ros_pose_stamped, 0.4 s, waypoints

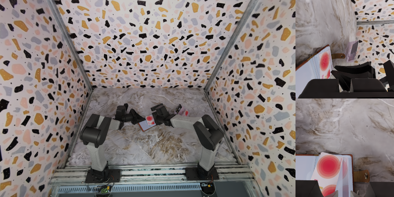R 364 -47 27, 60 31 -74, 46 -89 0, 23. L 344 54 92, 39 -87 -31, 10 -30 95, 0. Camera -133 61 883, 66 -4 -75, -3 -100 3
right_pose: {position: {x: 0.3638, y: -0.0474, z: 0.0271}, orientation: {x: -0.906, y: -0.220, z: -0.351, w: 0.087}}
right_gripper: {position: 0.0234}
left_pose: {position: {x: 0.3441, y: 0.0539, z: 0.0916}, orientation: {x: 0.794, y: 0.157, z: 0.133, w: 0.572}}
left_gripper: {position: 0.0000}

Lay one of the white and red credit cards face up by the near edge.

right_pose: {position: {x: 0.3599, y: -0.0524, z: 0.0222}, orientation: {x: -0.911, y: -0.216, z: -0.340, w: 0.085}}
left_pose: {position: {x: 0.3453, y: 0.0667, z: 0.0531}, orientation: {x: 0.827, y: 0.207, z: 0.117, w: 0.509}}
